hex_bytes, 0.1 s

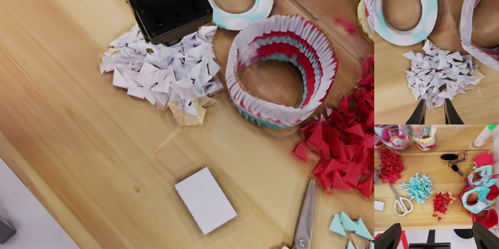R 265 320 -59, 32 90 30, 67 1 -75, 92. L -6 549 319, 7 100 3, 42 0 -91, 26. Camera 620, 3 94 35, 100 -3 0

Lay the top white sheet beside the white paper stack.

80080080080080080000080987A7D38007ED8CCB91
